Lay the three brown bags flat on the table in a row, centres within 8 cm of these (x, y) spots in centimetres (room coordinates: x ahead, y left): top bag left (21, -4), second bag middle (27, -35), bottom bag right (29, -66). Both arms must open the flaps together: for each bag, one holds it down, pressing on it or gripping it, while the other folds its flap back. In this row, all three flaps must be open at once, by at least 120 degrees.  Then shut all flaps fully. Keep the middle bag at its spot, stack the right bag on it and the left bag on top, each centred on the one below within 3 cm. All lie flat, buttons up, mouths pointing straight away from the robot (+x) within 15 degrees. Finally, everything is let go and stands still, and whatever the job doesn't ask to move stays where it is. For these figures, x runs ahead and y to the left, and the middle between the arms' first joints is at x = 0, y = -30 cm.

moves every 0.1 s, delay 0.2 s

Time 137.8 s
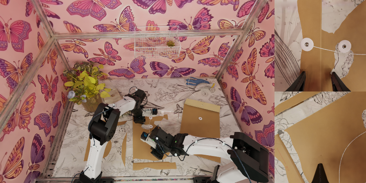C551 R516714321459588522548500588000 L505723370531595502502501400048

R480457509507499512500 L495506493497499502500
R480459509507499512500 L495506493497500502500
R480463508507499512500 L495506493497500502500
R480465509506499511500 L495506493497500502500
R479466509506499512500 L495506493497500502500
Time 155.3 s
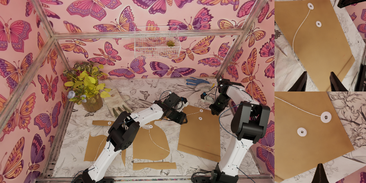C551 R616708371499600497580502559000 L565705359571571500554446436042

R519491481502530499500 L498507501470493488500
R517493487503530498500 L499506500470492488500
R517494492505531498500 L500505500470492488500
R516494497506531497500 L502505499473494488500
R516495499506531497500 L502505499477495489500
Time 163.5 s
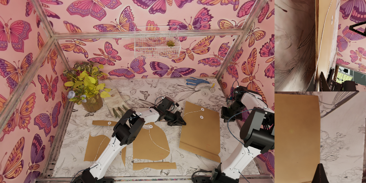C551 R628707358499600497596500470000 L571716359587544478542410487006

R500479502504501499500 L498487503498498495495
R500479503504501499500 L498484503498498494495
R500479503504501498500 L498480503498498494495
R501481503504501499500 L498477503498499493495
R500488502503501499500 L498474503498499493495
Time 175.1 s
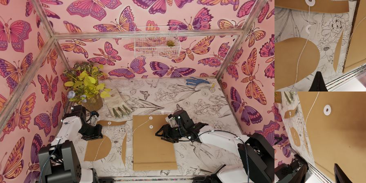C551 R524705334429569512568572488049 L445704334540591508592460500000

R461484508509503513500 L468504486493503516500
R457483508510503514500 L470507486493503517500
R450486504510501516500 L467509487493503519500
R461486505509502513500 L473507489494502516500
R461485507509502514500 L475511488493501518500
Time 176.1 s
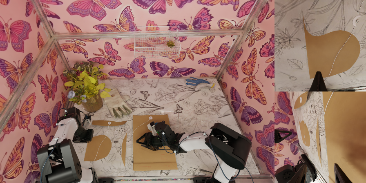C551 R498712328417555512555583493049 L425710330508600503600493497000

R470481510508503509500 L487513491495499506500
R475484510507503508500 L489511491496499505500
R476486509506502507500 L490511491496499505500
R479486508506502507500 L491509491496499504500
R481484508506502507500 L493508491496500504500
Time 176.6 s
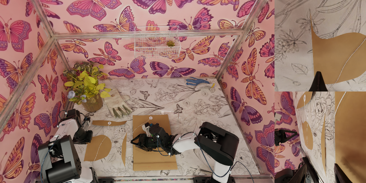C551 R490714328416552514552585495049 L422716330504600502600497497000

R481484507506502507500 L494507491495500504500
R481485507506502507500 L495508491495500504500
R480486507506501507500 L495508490495499504500
R481486507506501507500 L496508490495499504500
R483483507506501507500 L496505490495499503500
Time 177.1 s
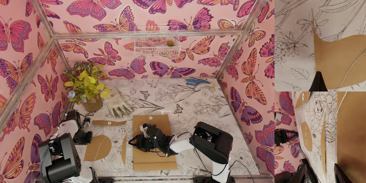C551 R487716328416552514552585494049 L421719331503600503600497497000

R485481507506502507500 L496503491495499503500
R487480507506502507500 L496502490495499503500
R487480507506502507500 L496501489495499503500
R487481508506501507500 L497501489495499503500
R487481507506501507500 L497501488494499503500
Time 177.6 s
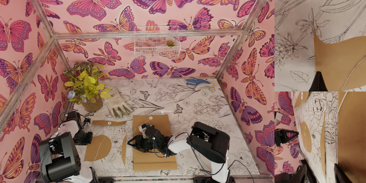C551 R485717328416552515552585495049 L421720331503600503600497497000

R489483506505501506500 L497501490495499503500
R494489504503501504500 L498500492496499502500
R498495502 L500500494497499501500
R499498501 L500500496
L501500498
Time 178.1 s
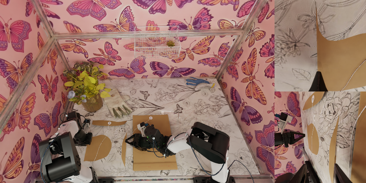C551 R482713330413546518547588498049 L420720329500600500600500497000

hold
hold
hold
R498505499 L499503500
R496508499 L499505500
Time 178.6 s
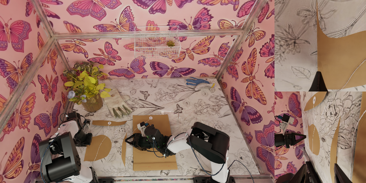C551 R482712330413545519546589498049 L420720328500600499600500498000

R496509499 L498506500
R498507500 L498507503
R500503500 L497507504
L498509505
L498509505
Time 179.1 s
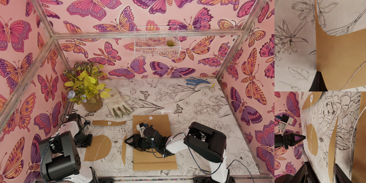C551 R481714330413546518546589498049 L420722327500600497600499498000

L497509505
R500502500 L497507505
R500502500 L498507504
L498506504
L498506504
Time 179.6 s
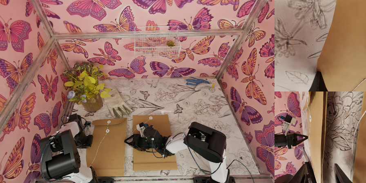C551 R481714330413545518546589498049 L420724327500600497600500498000

L498506504
L498506504
L498506504
L498506504
L498506504
L498506504
L498506504
L498506504
L498506504
R493500500 L498506504
R486500500 L498506504
R482500500 L498506504
R483502499 L498506504
R490505499499500497488 L498506504
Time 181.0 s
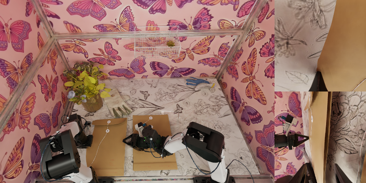C551 R477713330412544519545589499049 L420724327500600497600500498000

R495507500498500497488 L498506504
R503508500498500497460 L498506504
R507506500499500498462 L498506504
R507503500499500499481 L498491504
R507504499500500498495 L498476504
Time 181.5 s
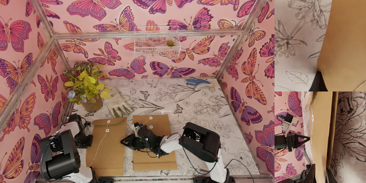C551 R473714330412544518545589499012 L420724327500600497600500498000

R507506499500500497495 L498461504
R509510498499500495500 L498462506503501501500
R509511498499500494496 L498459505503501501500
R510511498499500494496 L500462501
R509511498499500494496 L500462500
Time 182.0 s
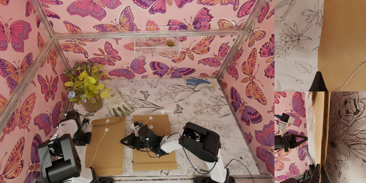C551 R472712330411541519542591499004 L420716328500600498600500498000

R509511498499500494496 L500464501
R509511498499500494496 L500469500
R508512498499500495496 L500477500
R506507498499499498496 L500483501
R505504498499499501496 L499488502
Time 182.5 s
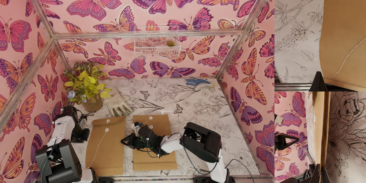C551 R473711330411541519542591499004 L420706328500600497600500498000

R504501497499499503496 L499489504503501501500
R503498498499499504496 L498490506504500501500
R501494498499499506496 L498489507505501501500
R500491498499498507496 L497490507505500501500
R499490498499498507496 L498491506505501501500
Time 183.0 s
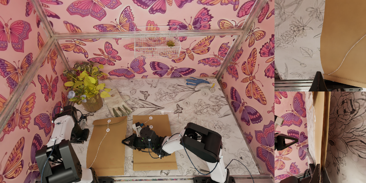C551 R475711330410540519541591499004 L420704327501600495600499498000

R498490499499499506497 L499495504
R496490499499499506497 L500498502
R496490500499499505497
R496490500499499505497
R496490500499499505497
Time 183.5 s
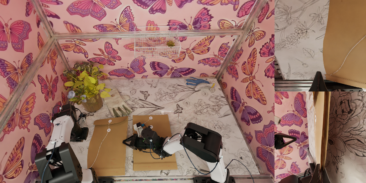C551 R476712330410539519539592499004 L419702328499600499600501498000

R496490499499499505497
R496490499499499505497
R496490500499499505497
R496491500499499505497
R496491499500499504497
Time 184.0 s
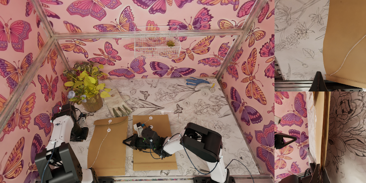C551 R476711330410538519539592499004 L420702328500600499600500498000

R495492499500499504497
R496493500501499503497
R496493501501499503497
R496494501501499503497
R497494502
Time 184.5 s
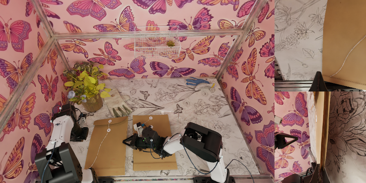C551 R476711329409537518537593498004 L420702328500600499600500498000

R497495503502501502497
R497495503502501502497
R498496503
R499497504
R499498504
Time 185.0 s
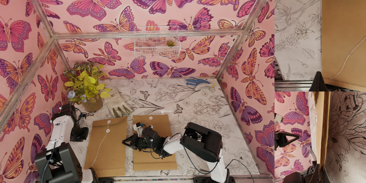C551 R475710329408536516536593498004 L420702328500600499600500498000

R499499503
R499500502
hold
hold
hold
hold
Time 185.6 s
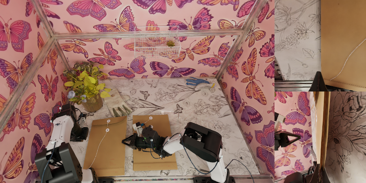C551 R475709329408535517535594498004 L420702328500600499600500498000

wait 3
R514484500
R527468500
R541465499
R547468497
R545483493500497499497
R547501489498496497497
R547505488497495497497
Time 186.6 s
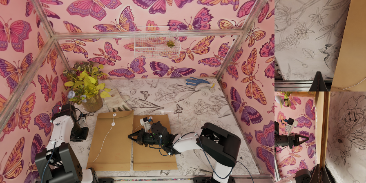C551 R486698332408532522532595500003 L420702328500600499600500498000

R547502489498495498497
R545498489499494499497
R545497488499494500497
R545499487499493500497
R545502487498493499497
